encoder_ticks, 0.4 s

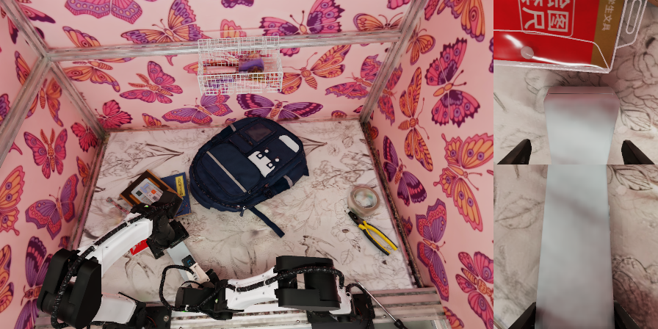R joints 87 113 62 -9 27 47, 99 127 18, 47 42 -78, 56 -82 -10, 61. L joints -23 86 49 -53 0 -58, 214 210 42, 1 0 -100, 56 -83 1, 76. Camera -96 -45 983, 54 -1 -84, -5 -100 -3
3035,3331,2753,1942,2353,2583,61,1781,3022,2603,1449,2043,1388,76

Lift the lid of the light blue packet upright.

3035,3331,2754,1941,2353,2583,58,1781,3049,2590,1485,2044,1391,76
